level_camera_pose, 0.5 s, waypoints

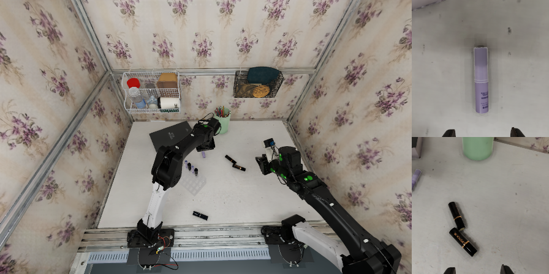R 261 661 422, -30 57 77, 93 -1 37, 36. L -6 786 568, -6 94 33, 98 0 20, 40. Camera 879, 1 77 64, 100 -1 0
R565665355470557577593499537036 L499696392494594533598500520040

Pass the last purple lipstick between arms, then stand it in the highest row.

R565665355470557577593499537037 L498717393493594534598500520041
